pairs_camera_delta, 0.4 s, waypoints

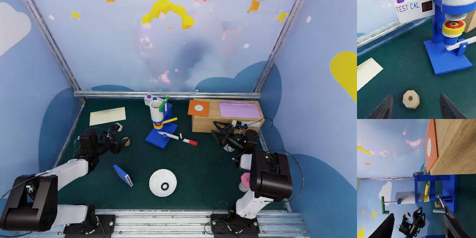R 180 44 872, -70 -53 47, 0 67 75, 66. L -285 87 882, 45 -34 83, 81 55 -21, 63. Camera 880, 2 -63 -77

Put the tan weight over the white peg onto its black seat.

R: position x=+0 y=+0 z=+0 rotation rx=-0.1 ry=+0.0 rz=+0.0 grip=+1 | L: position x=-30 y=+14 z=+40 rotation rx=-3.4 ry=+7.4 rz=-5.4 grip=+1
